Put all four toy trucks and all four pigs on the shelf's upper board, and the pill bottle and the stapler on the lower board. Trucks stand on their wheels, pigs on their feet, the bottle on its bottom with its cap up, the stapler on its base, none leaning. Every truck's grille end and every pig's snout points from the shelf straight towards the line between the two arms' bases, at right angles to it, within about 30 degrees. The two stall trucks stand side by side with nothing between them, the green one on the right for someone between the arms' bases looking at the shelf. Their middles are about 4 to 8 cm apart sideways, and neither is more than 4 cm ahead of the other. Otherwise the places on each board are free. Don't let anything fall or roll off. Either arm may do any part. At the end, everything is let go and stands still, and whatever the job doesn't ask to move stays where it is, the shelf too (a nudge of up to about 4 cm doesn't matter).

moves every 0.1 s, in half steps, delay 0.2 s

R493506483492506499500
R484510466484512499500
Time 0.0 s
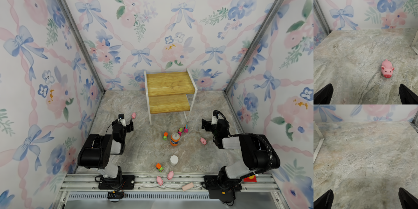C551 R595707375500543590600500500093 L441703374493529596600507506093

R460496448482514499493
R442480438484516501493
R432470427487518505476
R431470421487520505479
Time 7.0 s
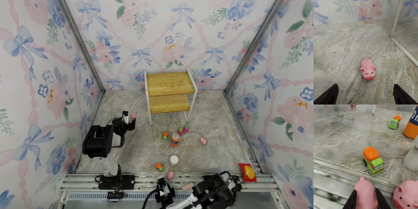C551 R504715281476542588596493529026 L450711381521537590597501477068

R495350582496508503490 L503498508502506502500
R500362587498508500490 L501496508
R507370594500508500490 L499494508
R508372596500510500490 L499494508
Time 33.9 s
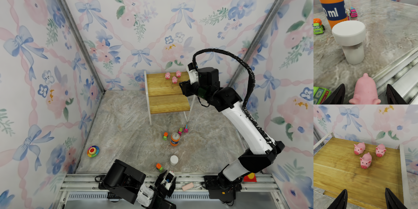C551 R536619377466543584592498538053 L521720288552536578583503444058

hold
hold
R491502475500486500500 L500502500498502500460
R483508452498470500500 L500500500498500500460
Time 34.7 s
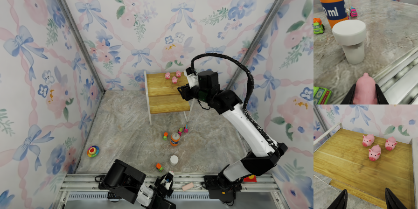C551 R534625372457547577587499550053 L521720288552536578582503444025

R518566430506442499512 L480458500507500515490
R517582450504444499506 L485434495506498509490
R516592465504446501500 L501396504502496502490
R517596470505446503500 L506372513500494500490
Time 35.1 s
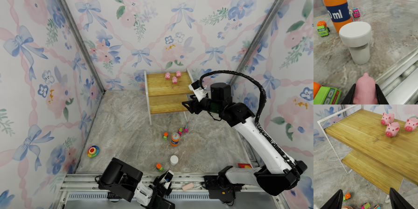C551 R540636359440549563572500569067 L518718289549537579582509444025

R520600474507446505500 L508362541500486500490
R522602474510446508500 L506366564500482502490
R526610475510446510500 L500380586501478508490
R529622478510448512500 L495388592502478510490
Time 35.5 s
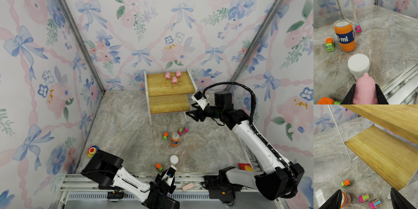C551 R546654358429551549558502581069 L522698292547537580586502448025

R529632482509452515500 L495388594500478510490
R529638480509454517500 L495386594499480508490
R524636485513458518500 L491384595499482506490
R521634490516460519500 L489384596499482506490
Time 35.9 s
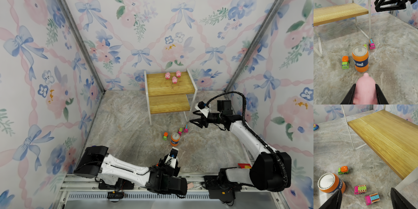C551 R554676358420548536543504590069 L522680308534538586593503463025

R512616498517466517500 L487382596501484504490
R507596503517472515500 L487382596501484504490
R498568498513478514500 L488388598501486504490
R495552497508482511500 L488392600501486506490
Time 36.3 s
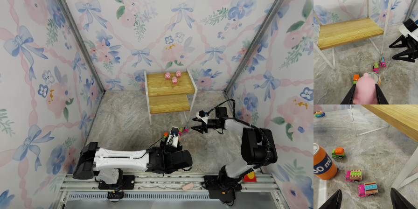C551 R560699361413543525530503595069 L521662326521538590597502476025

R494524491504486509500 L488400602501488506490
R494504489502490510500 L488402602501490506490
R493492485498492511500 L487406604501492504490
R492492481494494511500 L485406606502492502490
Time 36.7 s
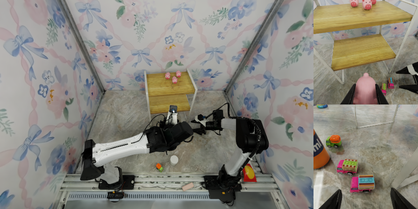C551 R560708363412541522523498597069 L518645344510538592599502488025

R494494479490496510500 L485416615502492502490
R494498477488496510500 L486424621504492499490
R494500479487498508500 L483444629504494499490
R494502481489498506500 L482460632504494499490
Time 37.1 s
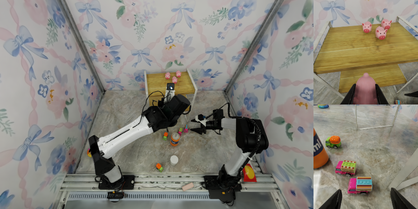C551 R560707364411539522521495598069 L514631364501536593600502498025

R497504486491498504500 L482480621504496497490
R498504488492500501500 L486492610504498497490
R499504494 L490500587503500495490
L493496574507500493490
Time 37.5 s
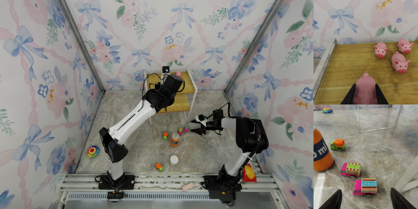C551 R560707362409537519520499598069 L508628387493537593600503506025

L497490560509500492490
L499484551512502490490
L501482540512502490490
L502482534514502489490
